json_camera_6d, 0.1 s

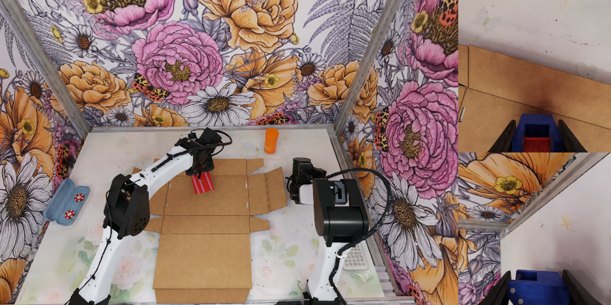R 351 97 1015, 67 -12 73, -12 95 27, 54. L -118 55 1024, -12 20 97, 96 -22 16, 42. Camera 897, 0 -63 -77
{"right": {"position": [0.351, 0.097, 1.015], "rotation": [0.732, 0.273, -0.625, -0.123, 0.954, 0.273], "gripper": 0.054}, "left": {"position": [-0.118, 0.055, 1.024], "rotation": [-0.250, -0.953, 0.171, 0.961, -0.223, 0.162], "gripper": 0.042}}

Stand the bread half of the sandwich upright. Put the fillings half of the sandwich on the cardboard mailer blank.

{"right": {"position": [0.351, 0.100, 1.016], "rotation": [0.732, 0.269, -0.627, -0.123, 0.956, 0.266], "gripper": 0.043}, "left": {"position": [-0.119, 0.072, 1.041], "rotation": [-0.238, -0.949, 0.208, 0.961, -0.200, 0.190], "gripper": 0.031}}
